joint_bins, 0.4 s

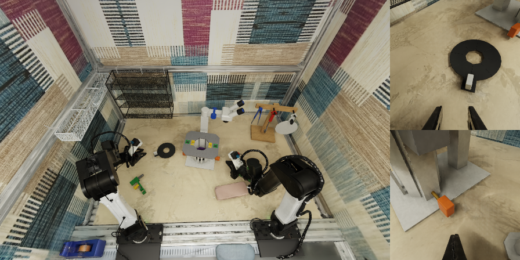R joints 21 102 16 61 -16 -7, 327 -133 44, 71 56 -42, 62 -79 0, 0. L joints 27 109 58 -15 56 67, 395 352 71, 58 -63 -52, -76 -64 -7, 29. Camera -112 56 884, 63 -1 -77, -3 -100 -1

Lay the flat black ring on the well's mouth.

128 128 128 128 128 128 0 125 160 173 66 132 185 77
